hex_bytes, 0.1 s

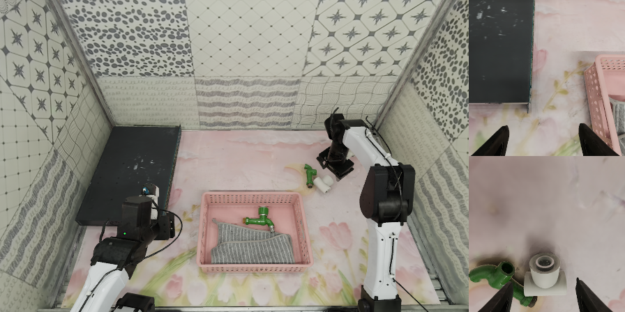R 361 815 585, 12 99 6, 56 -2 -82, 63. L -214 739 364, 6 73 68, 100 -8 0, 70. Camera 886, 0 78 63, 100 -1 0

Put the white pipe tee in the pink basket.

7FC8008148008008004AE800800800800800800377
